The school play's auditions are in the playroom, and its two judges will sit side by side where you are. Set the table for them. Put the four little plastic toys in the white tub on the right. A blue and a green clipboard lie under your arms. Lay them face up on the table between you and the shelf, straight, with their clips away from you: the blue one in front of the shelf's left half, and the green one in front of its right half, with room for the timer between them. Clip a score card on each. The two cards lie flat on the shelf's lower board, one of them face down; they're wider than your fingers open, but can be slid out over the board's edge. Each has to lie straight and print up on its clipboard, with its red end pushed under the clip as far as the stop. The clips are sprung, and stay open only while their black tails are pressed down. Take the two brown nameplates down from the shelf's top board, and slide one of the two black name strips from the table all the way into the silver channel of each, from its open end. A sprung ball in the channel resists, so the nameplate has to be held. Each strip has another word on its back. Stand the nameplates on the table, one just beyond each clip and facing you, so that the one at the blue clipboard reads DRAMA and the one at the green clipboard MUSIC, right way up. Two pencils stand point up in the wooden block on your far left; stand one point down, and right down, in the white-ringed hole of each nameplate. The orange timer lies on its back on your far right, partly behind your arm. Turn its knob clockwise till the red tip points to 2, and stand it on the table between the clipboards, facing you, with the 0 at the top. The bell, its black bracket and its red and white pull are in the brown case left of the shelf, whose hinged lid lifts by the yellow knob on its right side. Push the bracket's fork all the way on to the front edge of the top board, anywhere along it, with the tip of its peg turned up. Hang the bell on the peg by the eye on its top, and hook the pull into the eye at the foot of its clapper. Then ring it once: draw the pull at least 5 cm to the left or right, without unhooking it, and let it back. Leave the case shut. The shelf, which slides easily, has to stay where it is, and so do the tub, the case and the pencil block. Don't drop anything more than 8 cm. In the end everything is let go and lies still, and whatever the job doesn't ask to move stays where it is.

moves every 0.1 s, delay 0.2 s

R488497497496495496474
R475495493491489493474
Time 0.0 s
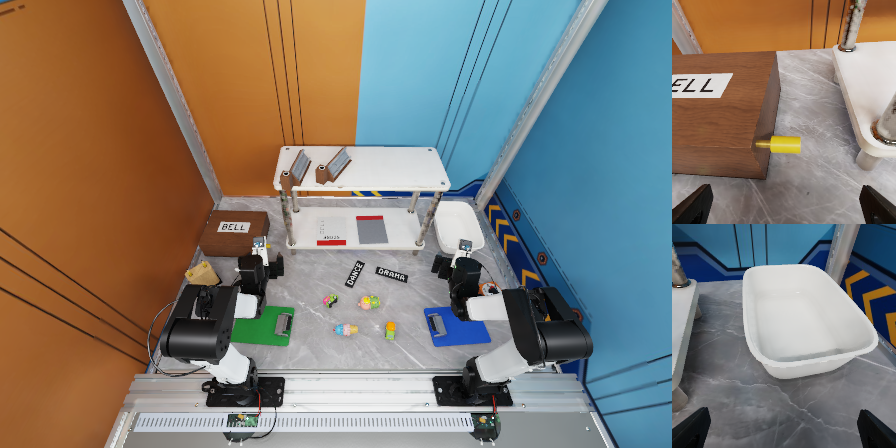C548 R605694386527535590596495473096 L442695388491537592599509506096

R466491490488484490486
R462488490487482488500
R462492490485482487500
R462497489484481486500
R463499487483481486500
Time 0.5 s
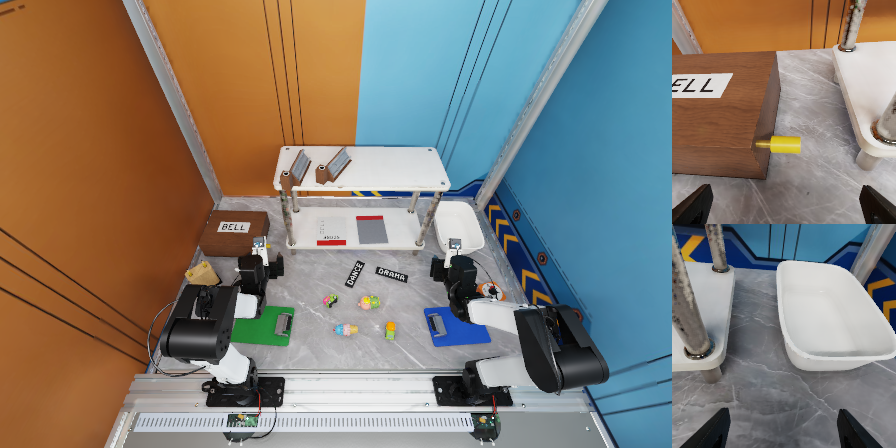C548 R595690383517541590598484488070 L442695388491537592599509506096

R464499486484481486500
R463497487485480486500
R463496486486480486500
R464496486486479486500
R464495486487479487500
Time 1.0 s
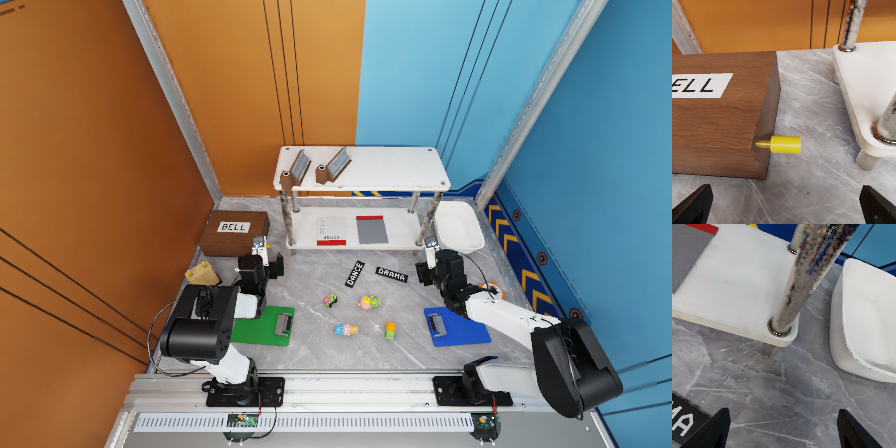C548 R580690379504555583594469516070 L442695388491537592599509506096

R464495486488479487500
R464497485488479487500
R464500485488478486500
R465502485488478486500
R465502485488478486500
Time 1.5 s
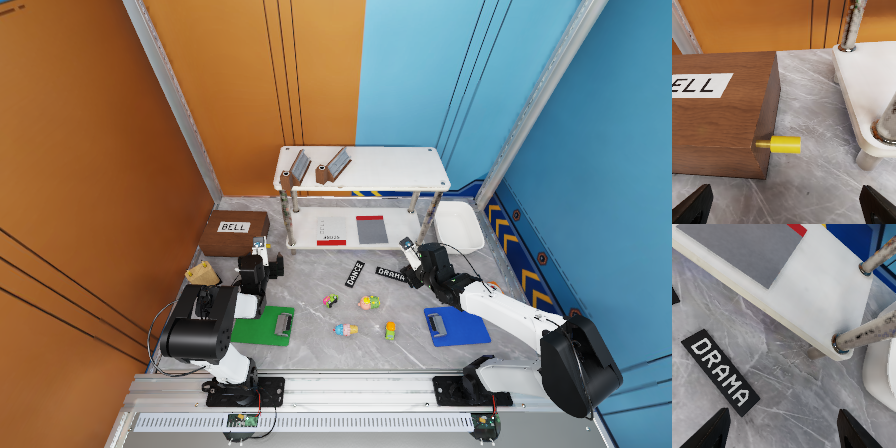C548 R563687375491567573578459548070 L442695388491537592599509506096

R465502485488478487500
R464502485489478487500
R465502484489477487500
R465503483489477487500
R466503484489477488500
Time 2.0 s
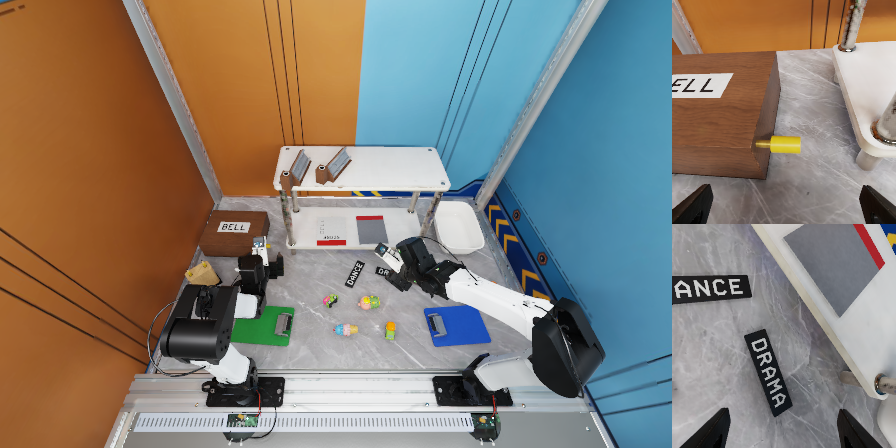C548 R550688371484577562557456569070 L442695388491537592599509506096

R466504484489476488500
R466505483490476488500
R465505482490476488500
R465506481490475488500
R466506482490475488500
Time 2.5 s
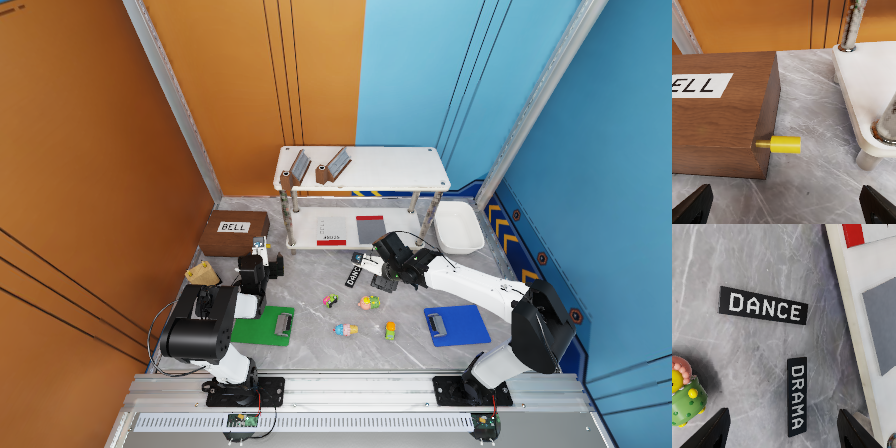C548 R534689366480586547525459587070 L442695388491537592599509506096

R467507482489475488500
R468507481489475488500
R468508480489475488500
R469509478489475488500
R470511478489475487500
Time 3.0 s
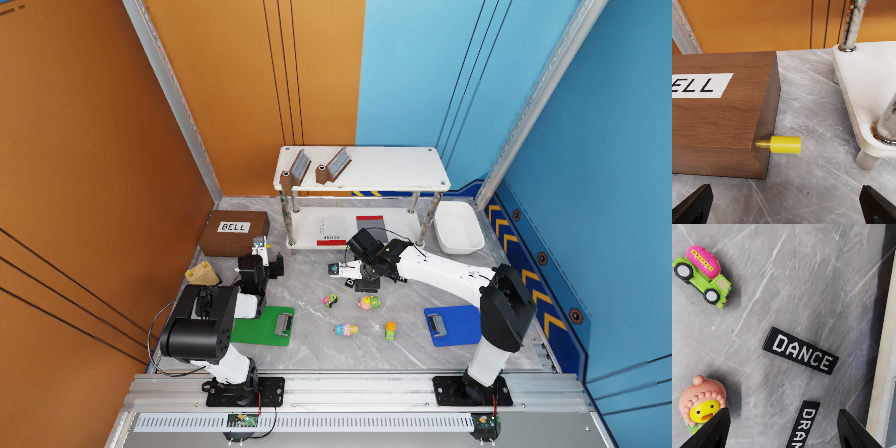C548 R520691363480592534496465594070 L442695388491537592599509506096

R472511478489476488500
R478511479489478489500
R484509480490481490500
R494507484492487492500
R495506485493489493500
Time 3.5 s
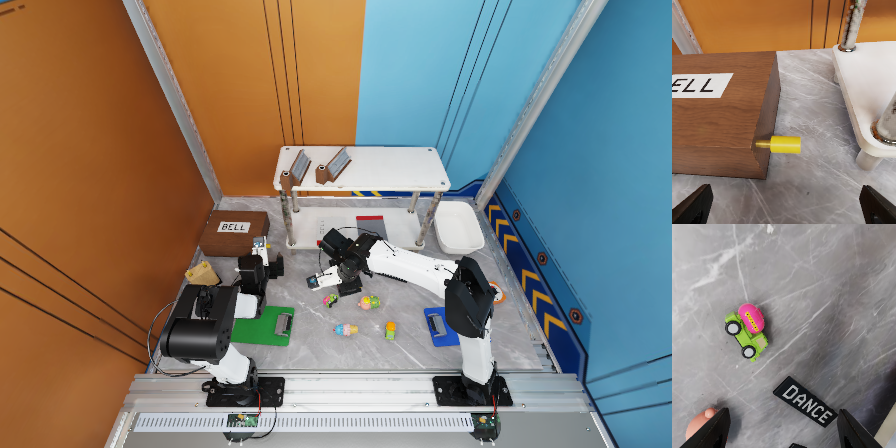C548 R505694359483597519465476590070 L442695388491537592599509506096

R496506485493490493500
R493506487493491494500
R494506487493491494500
R496506487493492494500
R496505487494492495500
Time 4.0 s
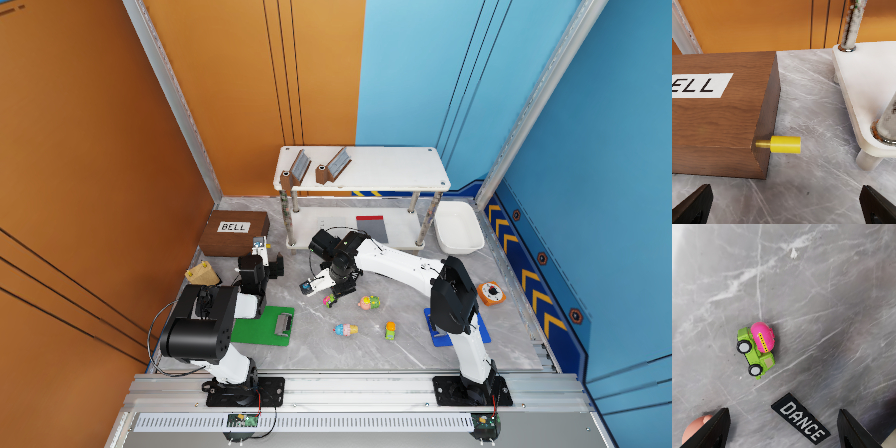C548 R502695358485598515455480587070 L442695388491537592599509506096

R496506487494492495500
R497506487494493495500
R499505488494495496500
R502504489495497496500
R504504490495498496500
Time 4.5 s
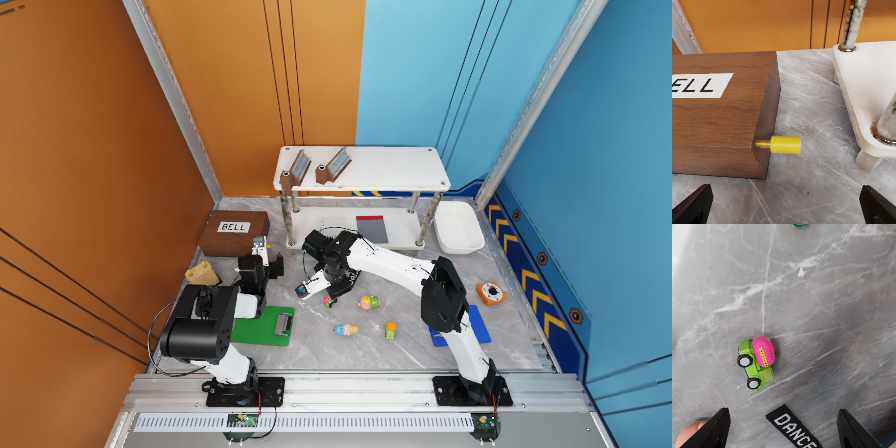C548 R498695357487598512449483584070 L442695388491537592599509506096

R503503491496498497500
R503503491496498497500
R503504491496498497500
R502503492496498498500
R501503495497499498500
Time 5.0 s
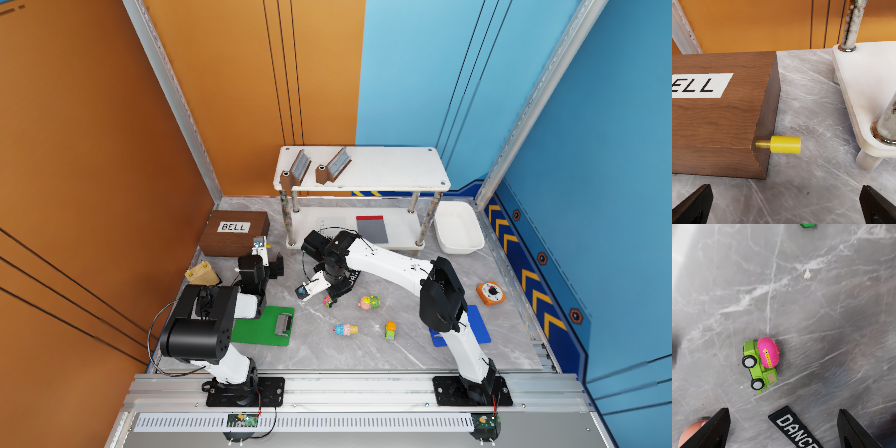C548 R499696356488599510447485584070 L442695388491537592599509506096

R501501497
hold
hold
hold
hold
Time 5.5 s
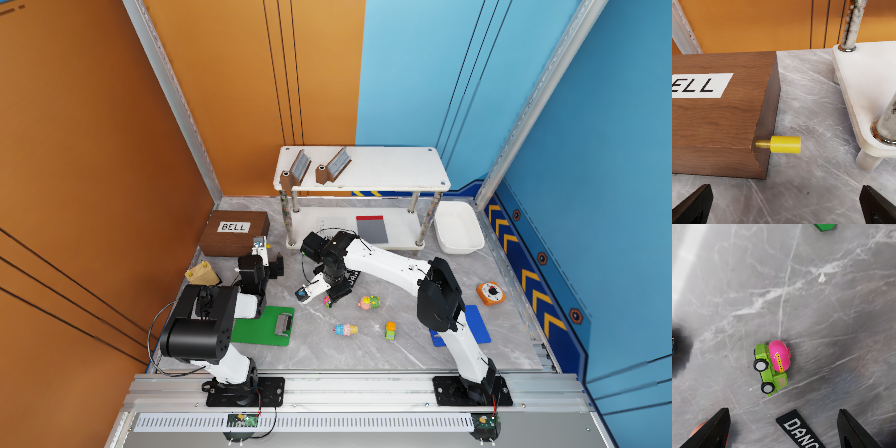C548 R499697354490599507446489583070 L442695388491537592599509506096

hold
R499510499501498500500
R498520498501496500500
R499521497501496500500
R499522499501497500500
R497520501
R497520502
R499517502
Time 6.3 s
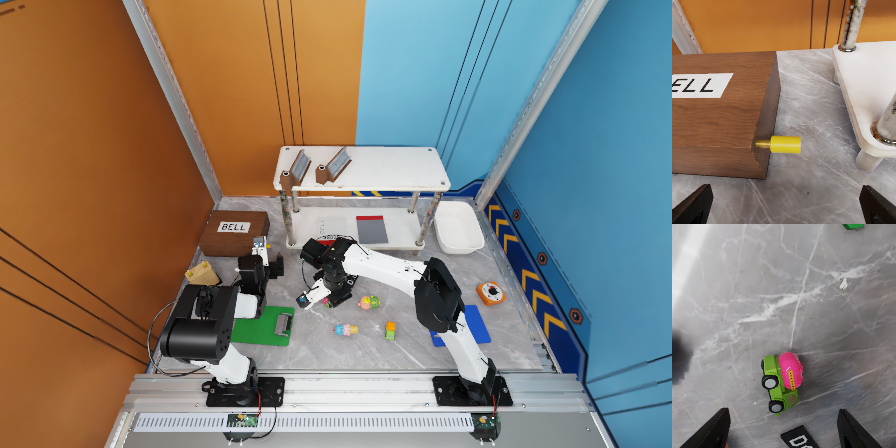C548 R499702352491599506443490582070 L442695388491537592599509506096

R499516502
R500515501
R501517501
R502518500
R502518500
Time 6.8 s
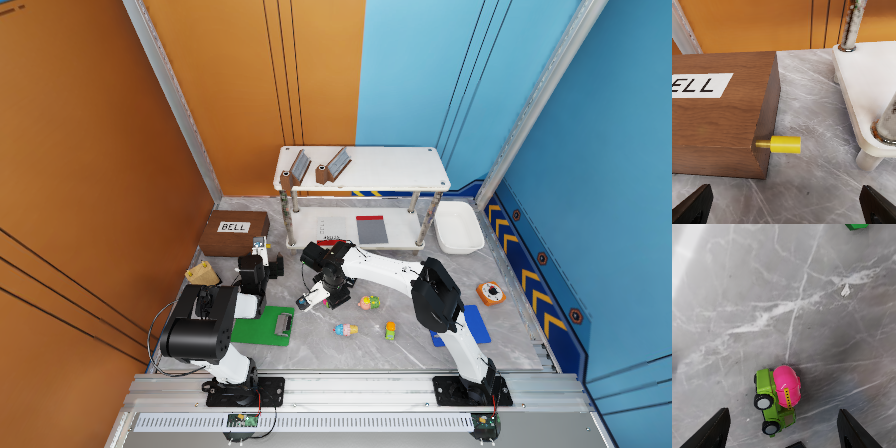C548 R498706353490599507443488581070 L442695388491537592599509506096

R502517500
R501513500
R502511501
R502508500
R502508500
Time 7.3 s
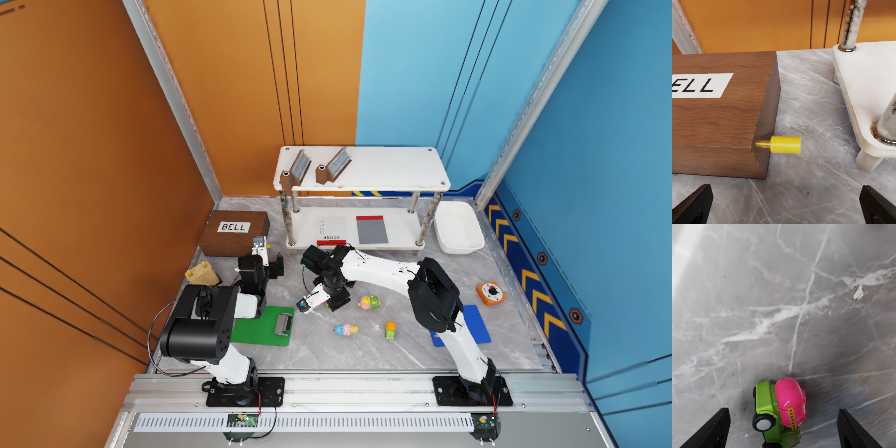C548 R498709353490599507443488581070 L442695388491537592599509506096

R503508500
R503508500
R503507499
R502505500
R501502501
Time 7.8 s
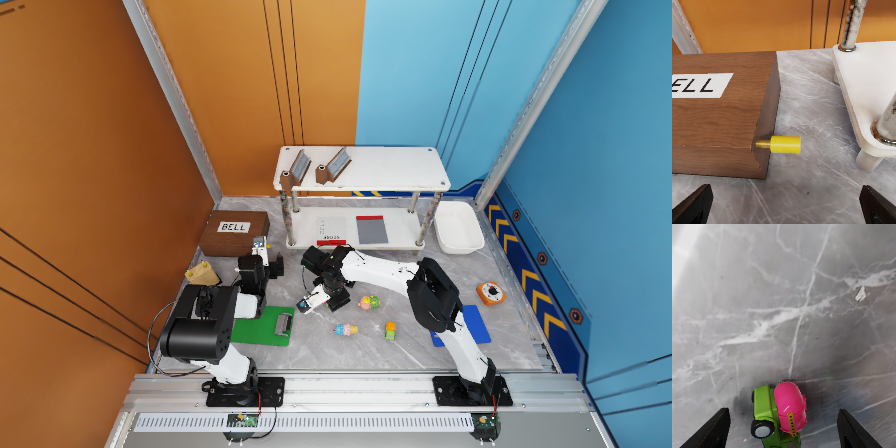C548 R499710353490599507443488581070 L442695388491537592599509506096

hold
hold
hold
hold
R501499501500500500460
R501499501500500500460
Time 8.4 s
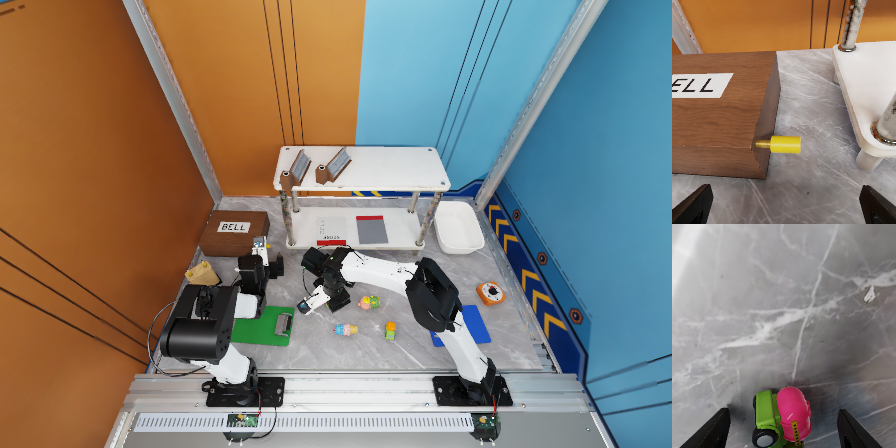C548 R499711352490599507443489581070 L442695388491537592599509506096

R501499500500500500460
R501500501500500500465
R501500501500500500466
R501500500500500500466
R500499500
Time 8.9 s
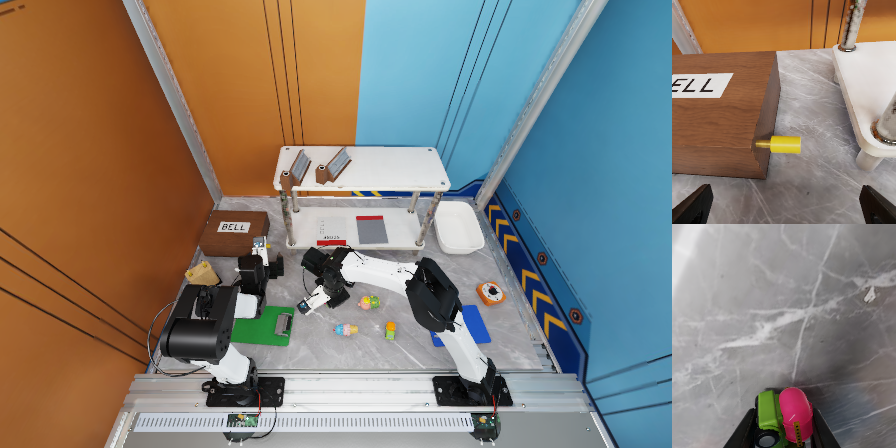C548 R499711352490599507442489581034 L442695388491537592599509506096

R501480499
R501461499
R508445495501506502490
R514436492502512505490
R529437485502519506490
R537438483502524507490
R544446485502527508490
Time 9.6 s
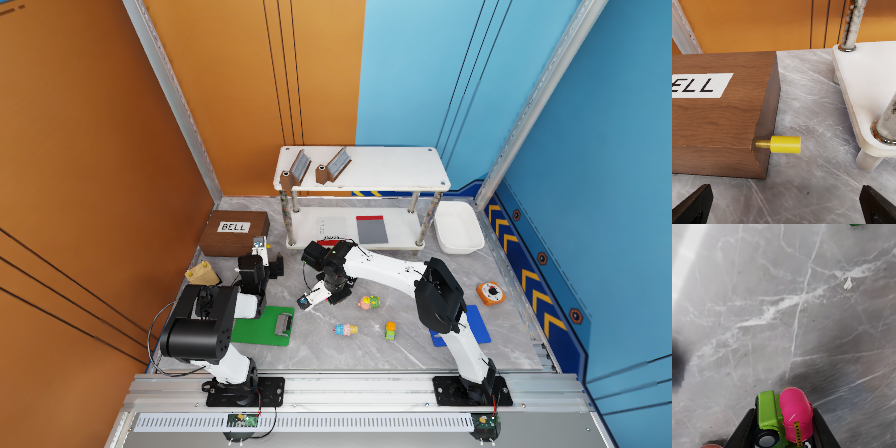C548 R501701351490599507446488584034 L442695388491537592599509506096

R545454489502529508490
R546463496502529508490
R544468501502528508490
R535474502502523507490
R535477503502521507490
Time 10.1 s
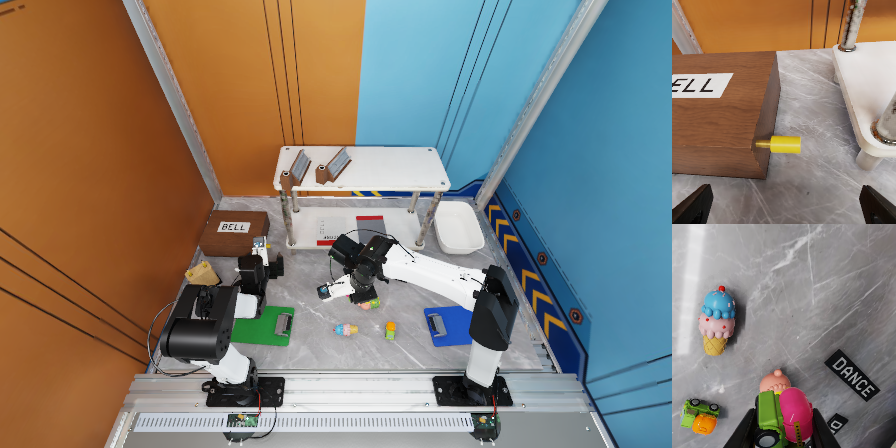C548 R520685345487598513477484596034 L442695388491537592599509506096

R537479504503521508490
R537480504503520507490
R537479508504520508490
R535480511505519509490
R536484510504519508490
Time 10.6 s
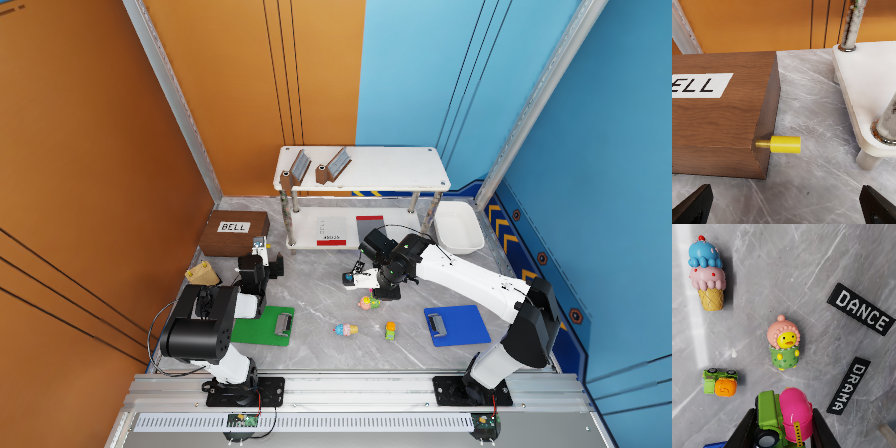C548 R534681346486598516500484599034 L442695388491537592599509506096

R537485512504519508490
R535485514505518509490
R535487515505517509490
R535488516505517509490
R533488518505516510490
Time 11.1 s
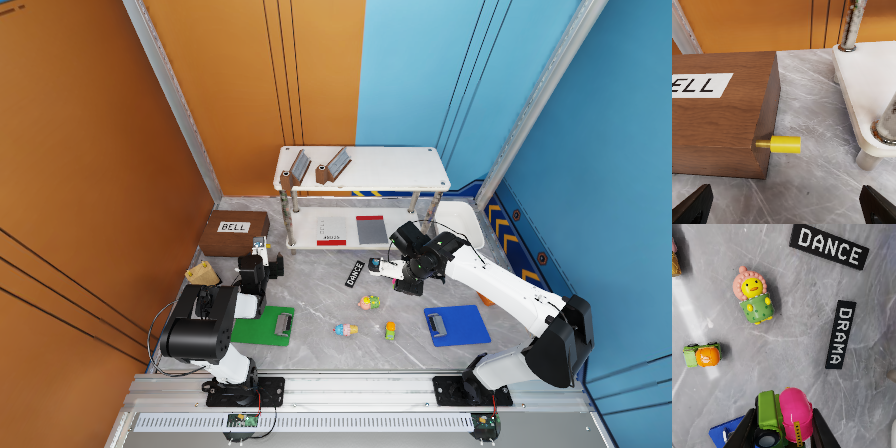C548 R552679351487597522525482595034 L442695388491537592599509506096

R533489519505516510490
R533490521506516510490
R532491522507514509490
R531491524507514509490
R519490519507509507490
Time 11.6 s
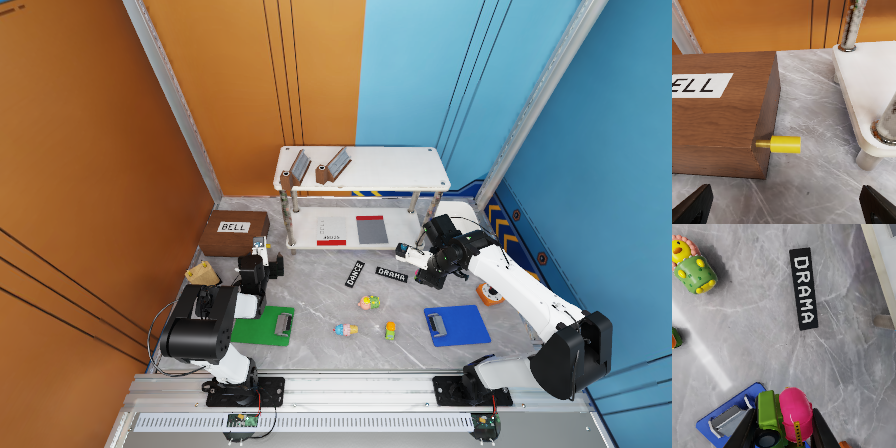C548 R570679358487595527552483584034 L442695388491537592599509506096

R518490521507508507490
R521492524507509507490
R527494529507512507490
R522495525506510506490
R519494528507509506490
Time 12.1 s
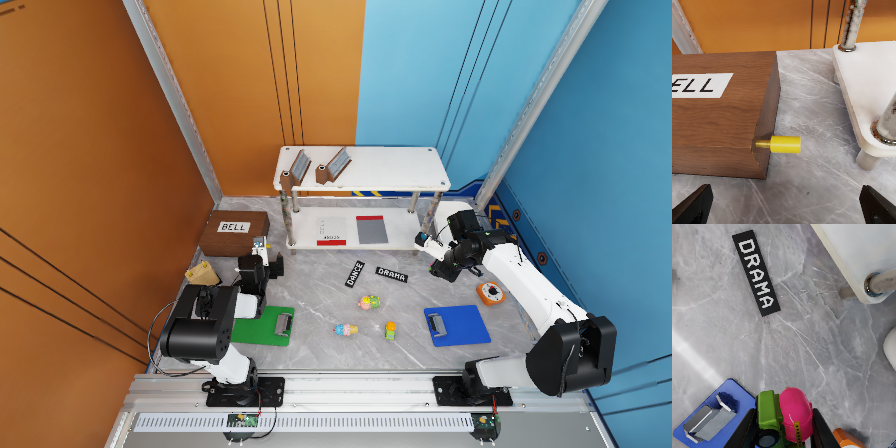C548 R581679364487594532564483575034 L442695388491537592599509506096

R521492531508510507490
R526492537509512507490
R521489534509510506490
R518486537510510506490
R520485540511512506490
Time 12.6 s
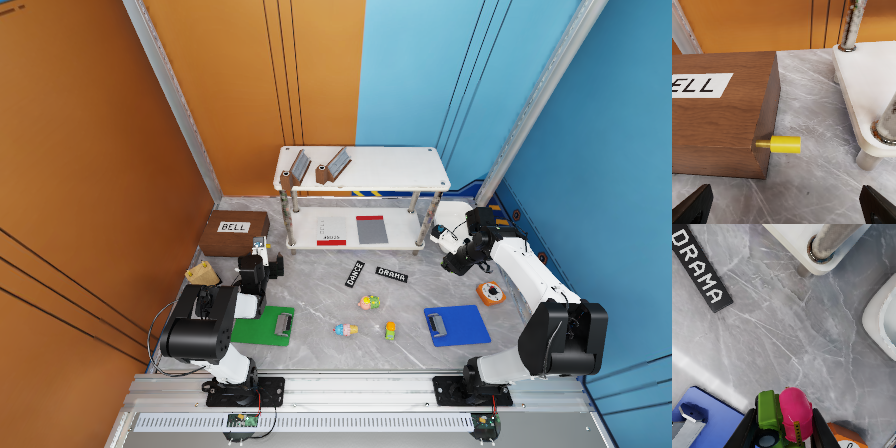C548 R593683372489594534576486563034 L442695388491537592599509506096

R525487545511514506490
R521487538510512505490
R519487539510512505490
R519486542510512506490
R524487548511515506490
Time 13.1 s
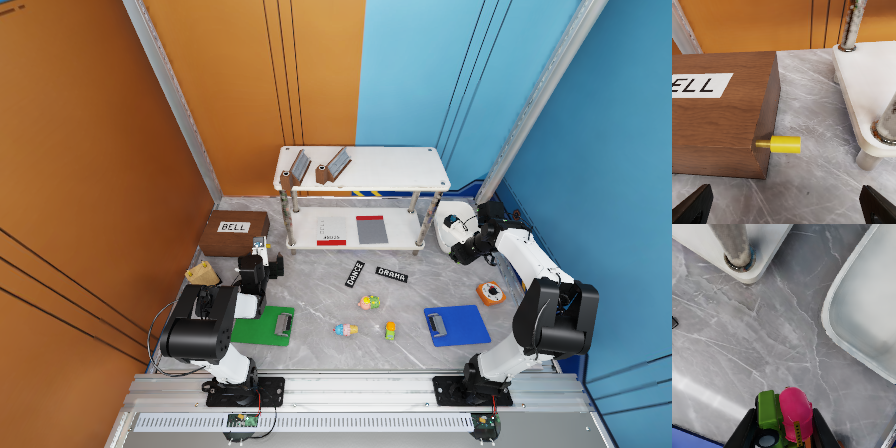C548 R603685383491592538586488550034 L442695388491537592599509506096

R521487540510512505490
R519487541510512505490
R518486544510513505490
R522486551511515506490
R518487542510513505490
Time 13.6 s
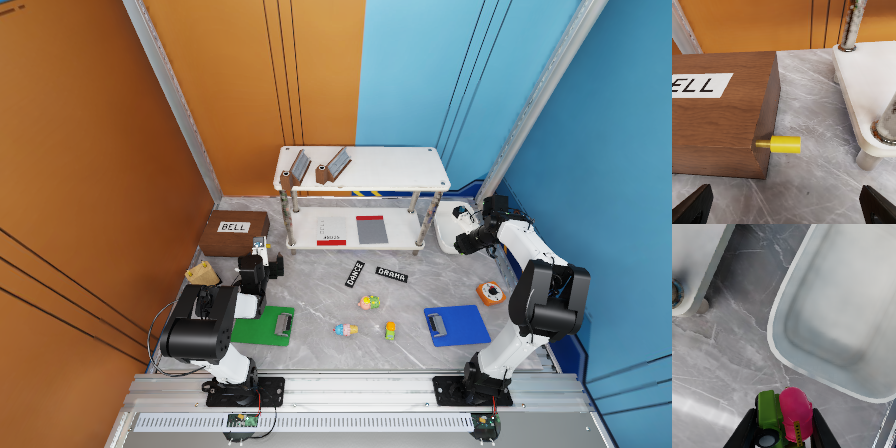C548 R610687393493591542592490537034 L442695388491537592599509506096

R518487542510513505490
R517487545510514504490
R520487553511515504490
R518487543509513503490
R518488542509514503490
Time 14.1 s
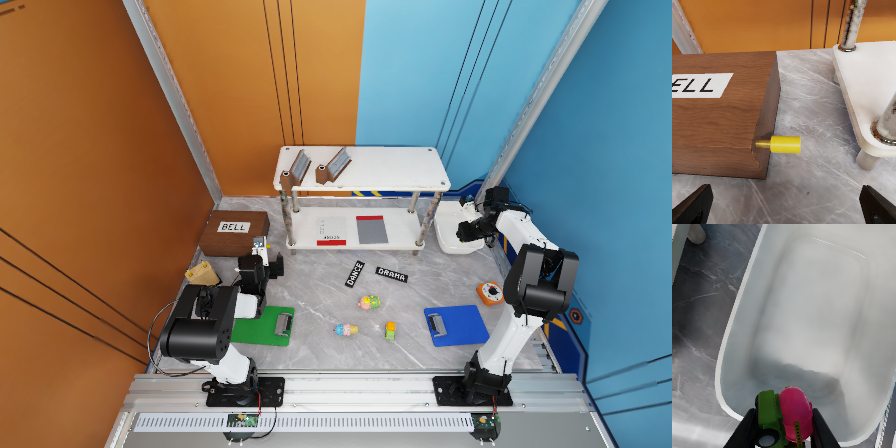C548 R617689409495588547598494521034 L442695388491537592599509506096

R519487544509515503490
R520487551510516504490
R516489539508513503490
R514497536507512503490
R513502536507512502490
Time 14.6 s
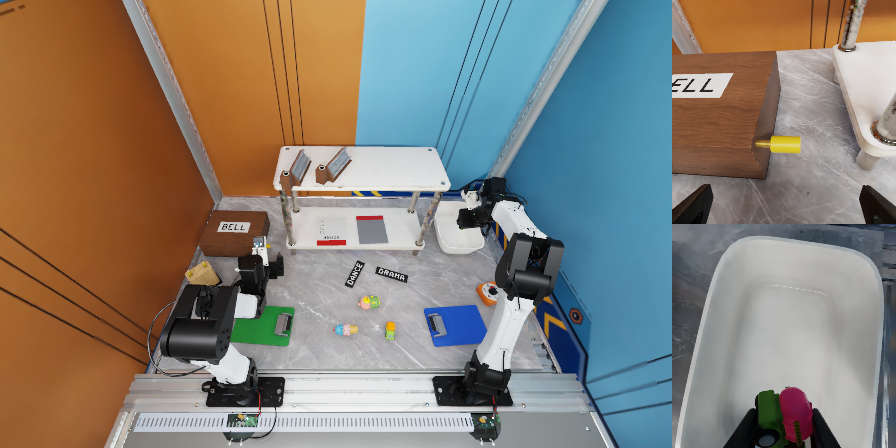C548 R622690424499585552600497506034 L442695388491537592599509506096

R512501535507511502490
R509508529506508501490
R507508522506506501490
R506506521508504500490
R505499520508503499490
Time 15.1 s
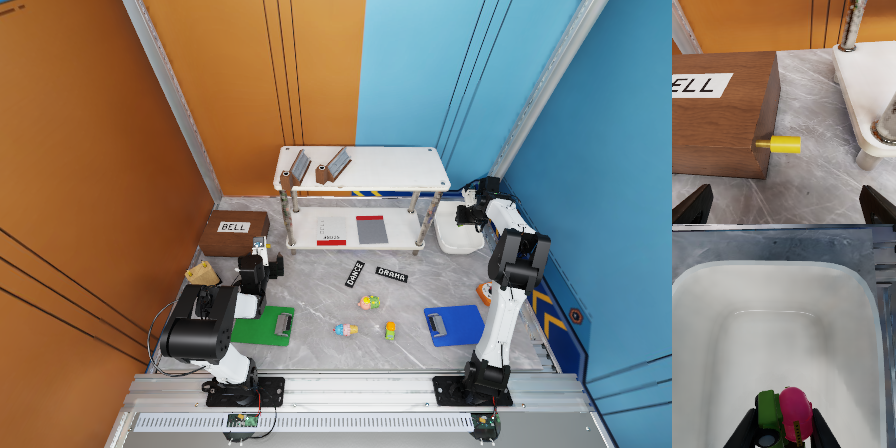C548 R625698431502586551600500497034 L442695388491537592599509506096

R504499518508503499490
R504501516507502499490
R504504514506502499490
R503506512505502500490
R503506511504502500490
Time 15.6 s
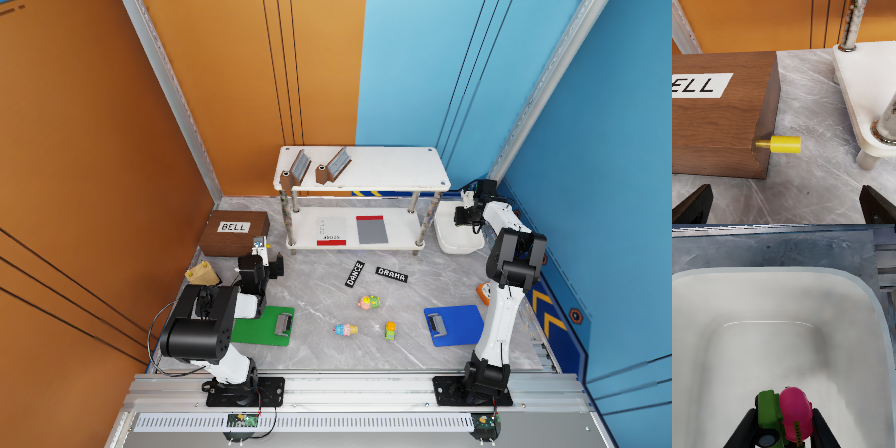C548 R626701435503584554600500495034 L442695388491537592599509506096

R503505511504502500490
R503504512504502499490
R503502512505502499490
R503498511505502499490
R502495510505502500490
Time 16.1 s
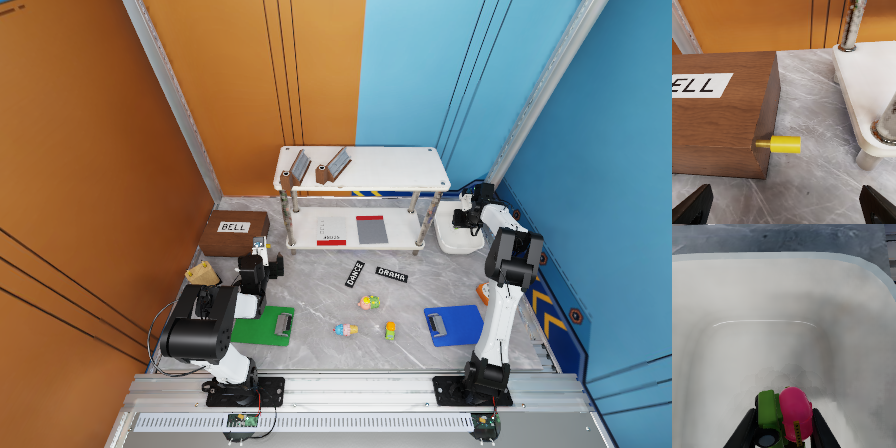C548 R626706435503585553600500495034 L442695388491537592599509506096

R502495509505502500490
R502495509505501500490
R502495509504501500490
R502494509504501499490
R502494508504501499490
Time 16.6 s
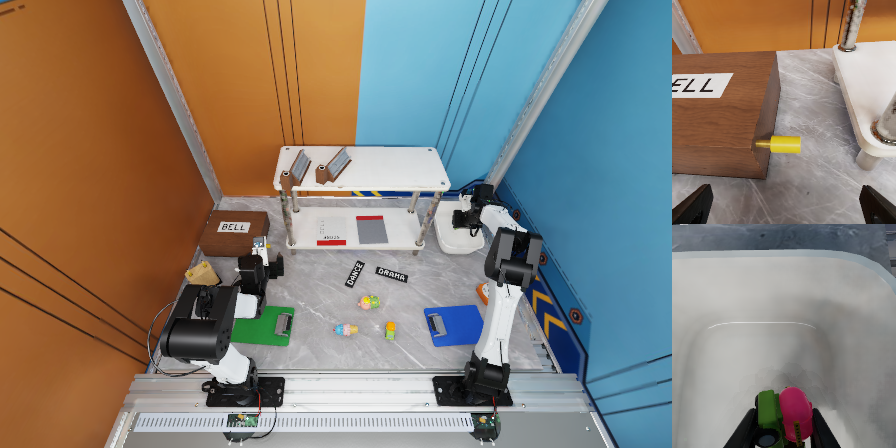C548 R626707436503584554600500495034 L442695388491537592599509506096

R502494507504501499490
R501494505
R500496503
R499498501
hold
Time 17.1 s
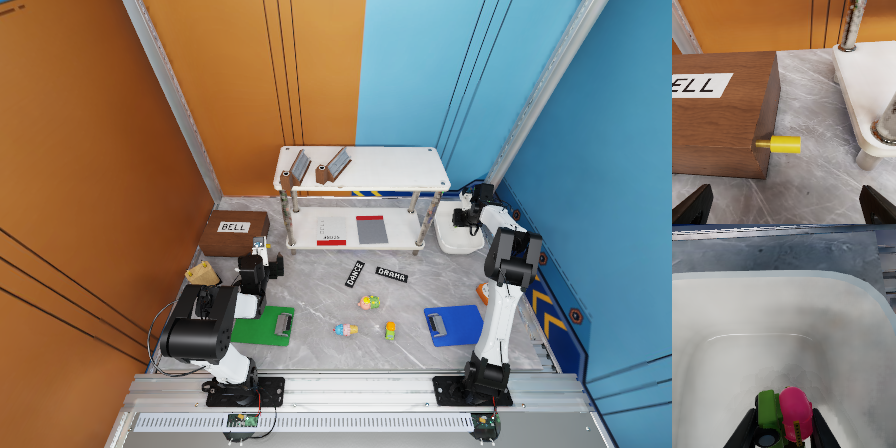C548 R627706438504582557600500494034 L442695388491537592599509506096

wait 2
R499499499499500500518
R499499499499500500518
R499499499499500500516
hold
R500492497
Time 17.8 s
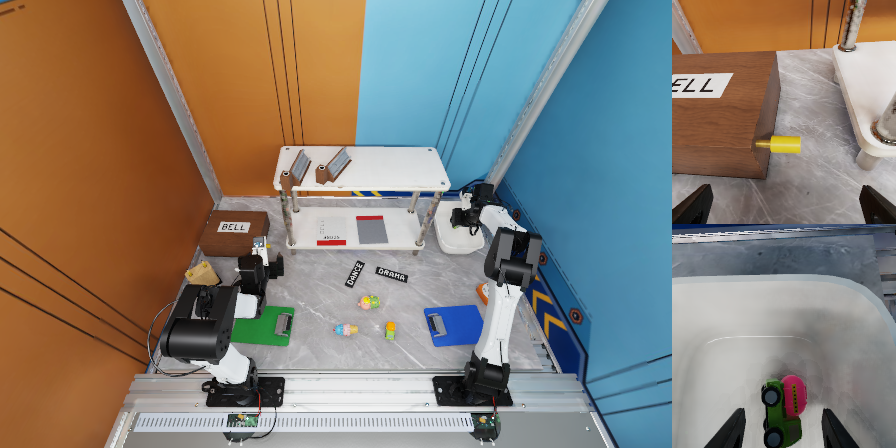C548 R627705438504582557600499493050 L442695388491537592599509506096

R500484495
R500468490
R500452486
R496443478502498499500
R493438472503495498500
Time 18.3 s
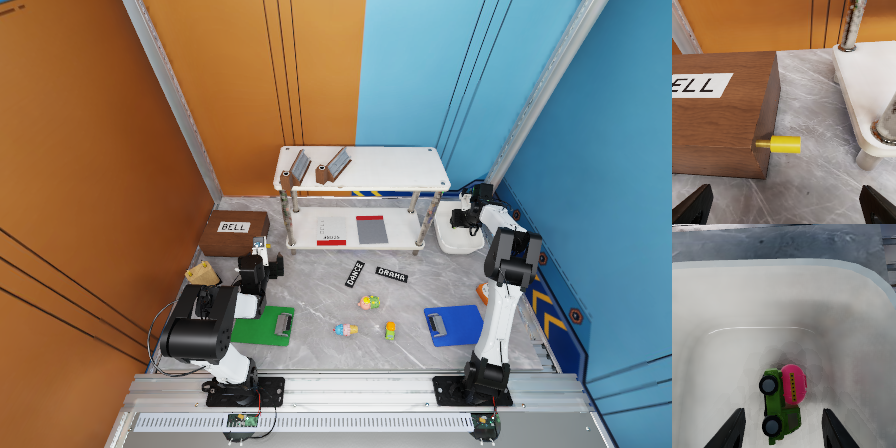C548 R626706436503584554600500494050 L442695388491537592599509506096

R487451463502492497500
R483471456498490497500
R479487453496488497500
R483493467497489498500
R481490468498488498500
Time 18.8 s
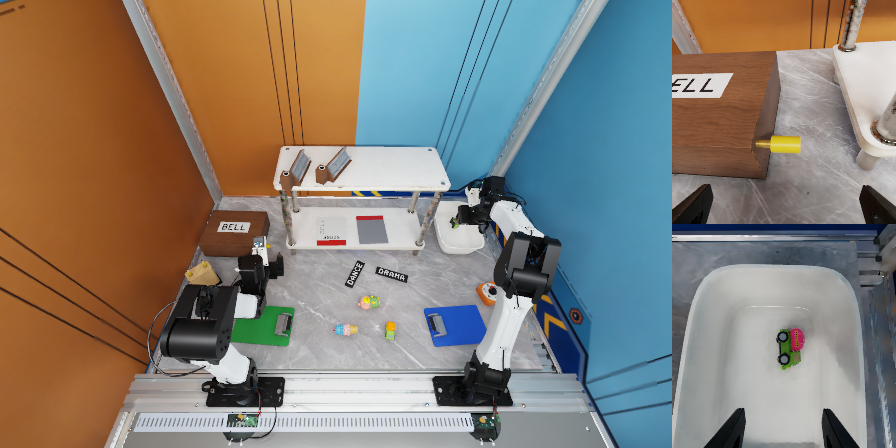C548 R623690424504584555600497498050 L442695388491537592599509506096

R480485468499488497500
R476484459499486497500
R480483468500488498500
R480484468500488498500
R479488466499487498500
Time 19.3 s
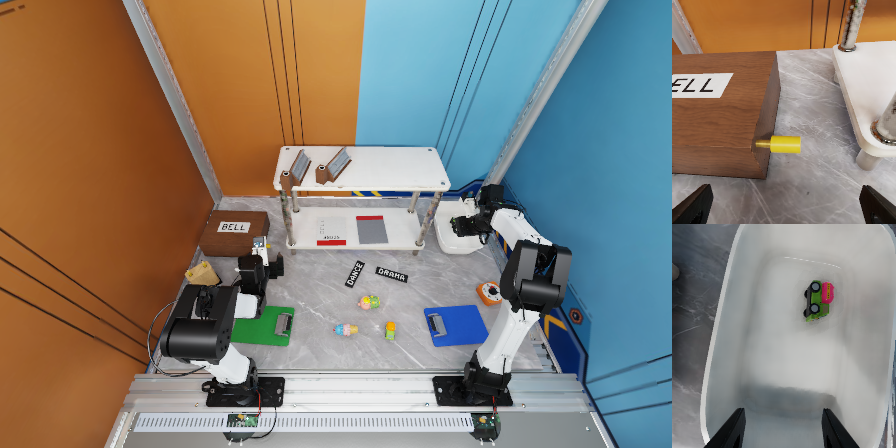C548 R615688409500587550599493512050 L442695388491537592599509506096

R475492457497486497500
R479491466498488498500
R479490466498488498500
R478491464498487498500
R474494455496485498500
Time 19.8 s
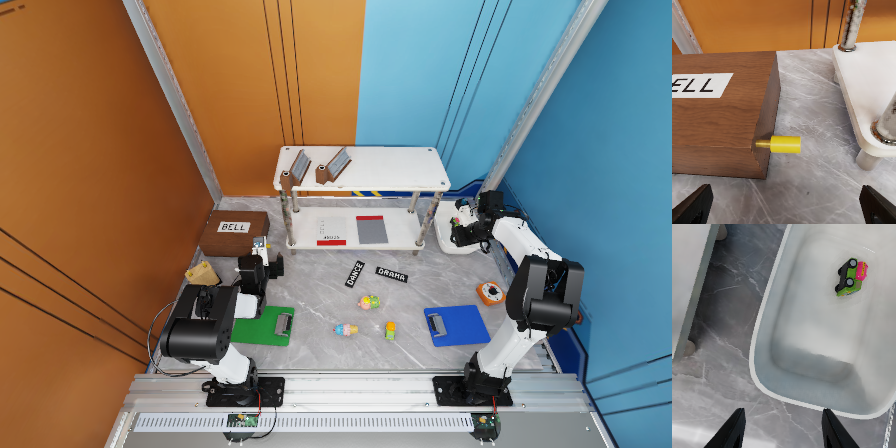C548 R609685399497588548597490523050 L442695388491537592599509506096

R479494463497488498500
R479494464497487498500
R478496462496487498500
R474498455494485497500
R479497463495488498500
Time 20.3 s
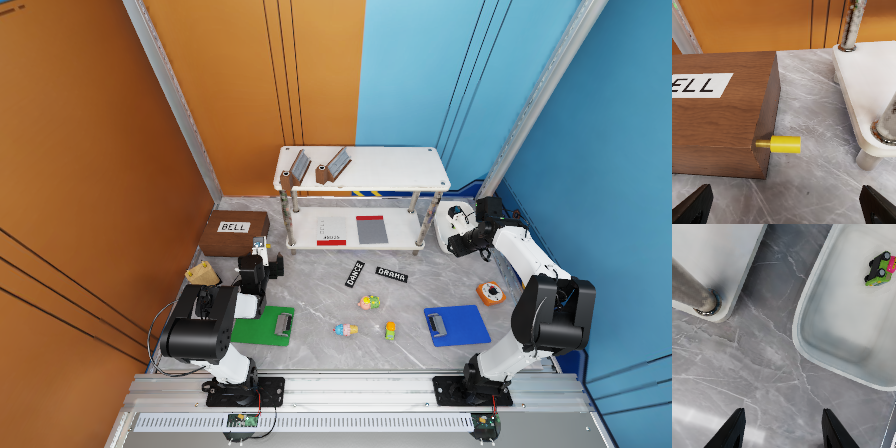C548 R601683386494589545592487538050 L442695388491537592599509506096

R479498463495488498500
R479500460495487497500
R475502453494485496500
R481500461495488497500
R482500463495488496500
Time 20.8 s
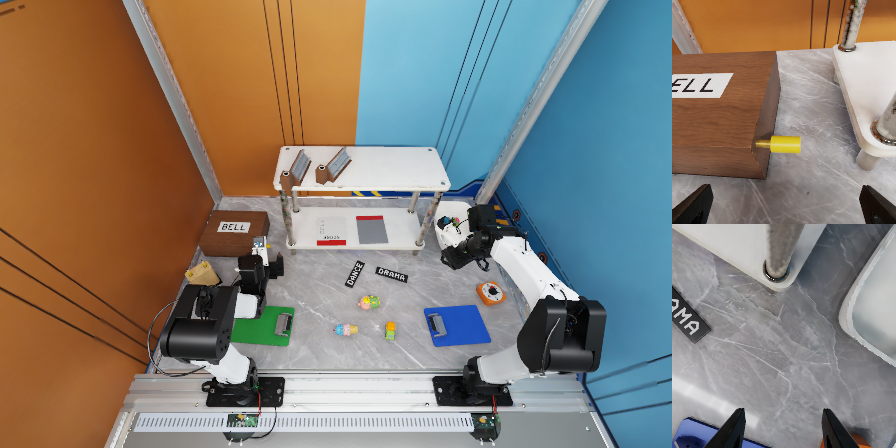C548 R591681373490591539584486553050 L442695388491537592599509506096

R480503462494488495500
R475505455492486495500
R482504463494489496500
R484504464494489496500
R481505462493488495500
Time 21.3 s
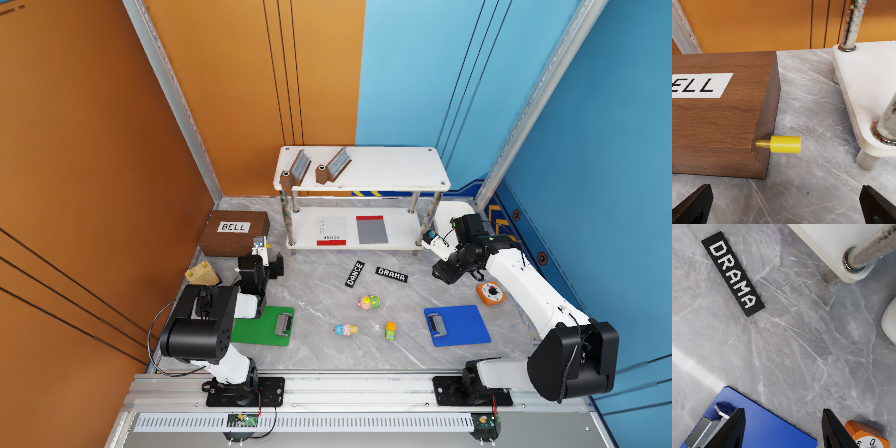C548 R581680362488593534573485567050 L442695388491537592599509506096

R474506457492485494500
R483505466494489496500
R485506467494490495500
R482508467493490495500
R475508463493487494500
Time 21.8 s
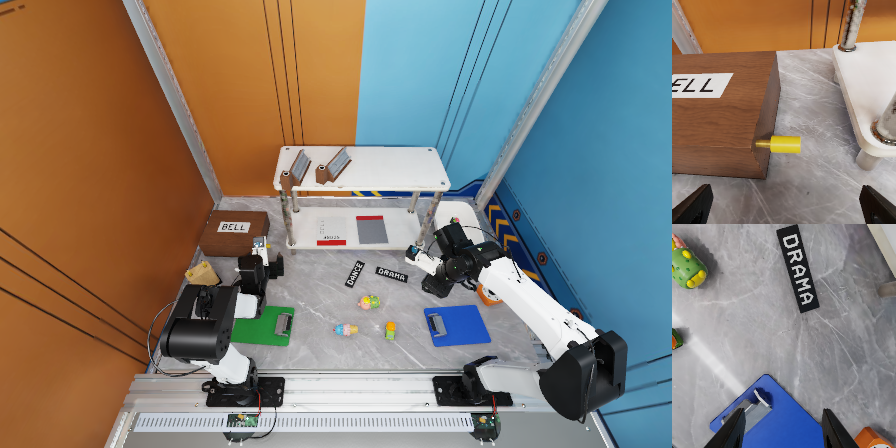C548 R572680352487595528560485578050 L442695388491537592599509506096

R472509463492487494500
R473510466492488494500
R473511469492488493500
R471512474492488493500
R468510478493488494500
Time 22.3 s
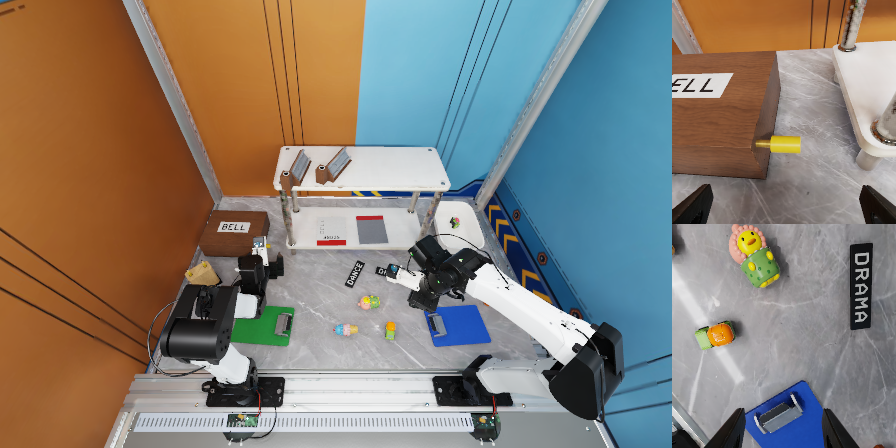C548 R557683339488598518540488591050 L442695388491537592599509506096

R466507482495488495500
R477504487496493496500
R477505490497493496500
R473506491496492496500
R465509490496489495500
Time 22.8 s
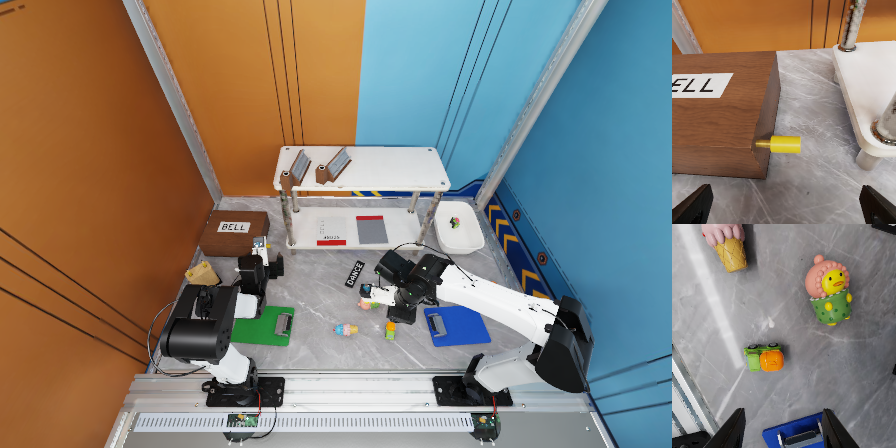C548 R545687333491599510524492597050 L442695388491537592599509506096

R474507491496492496500
R474507493496493497500
R471507495496493497500
R465508495496491497500
R473508493495492497500
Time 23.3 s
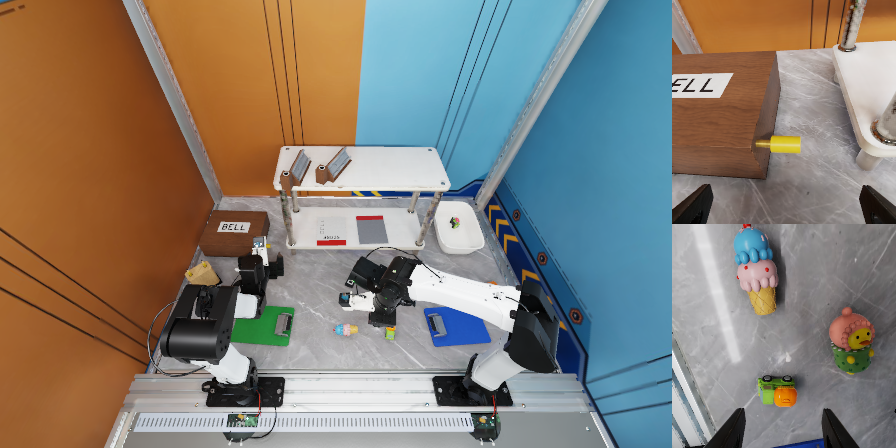C548 R532691331495600507512493599050 L442695388491537592599509506096

R479507493496494497500
R483504495496495497500
R483504494496494497500
R487505494496495497500
R493505494495495496500
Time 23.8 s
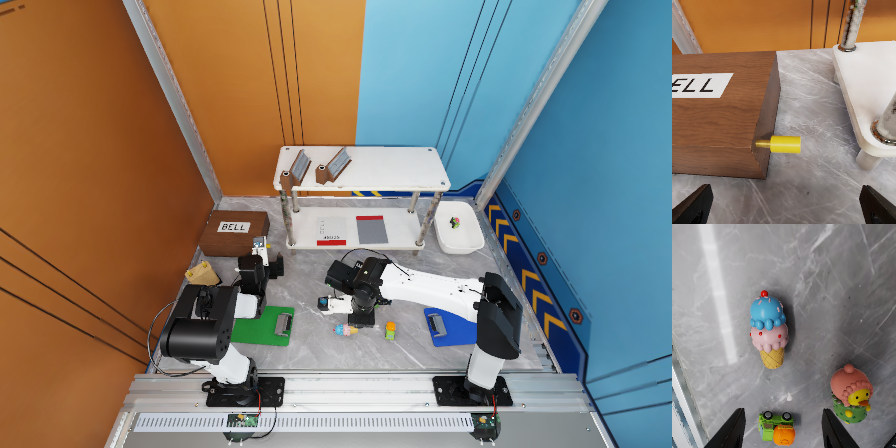C548 R518693331496600506504495600050 L442695388491537592599509506096

R496504493495496496500
R496503493495496497500
R497503493496496497500
R497503493496496497500
R497504493496496497500
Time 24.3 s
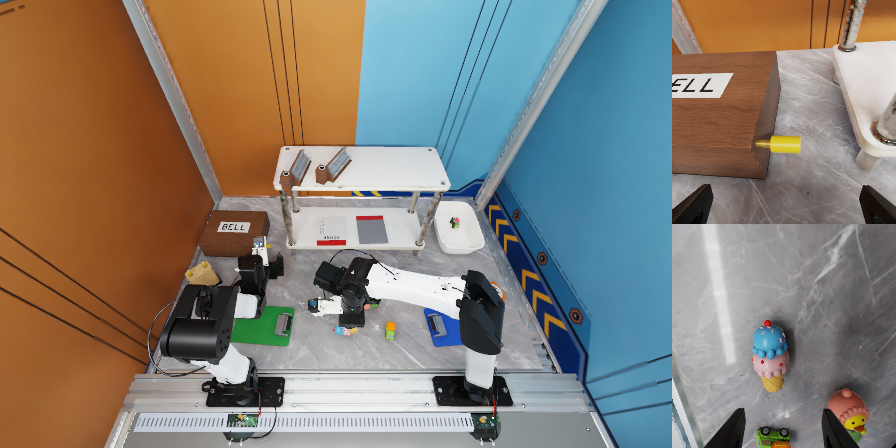C548 R513695331497600504500496600051 L442695388491537592599509506096

R499503493496497497500
R502502493496498497500
R504501494496498497500
R505501494496498497500
R506502494496498497500
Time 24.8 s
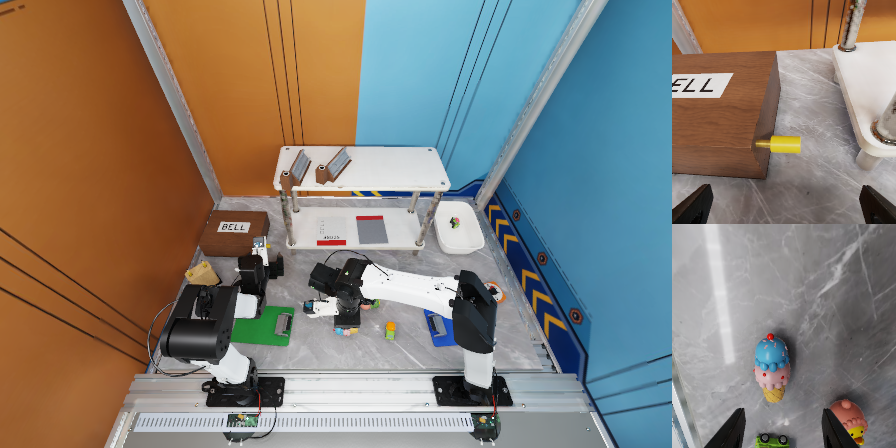C548 R510695331497600504498496600051 L442695388491537592599509506096

R506502494496498497500
R505502495497499498500
R503501497498499498500
R502500498
hold
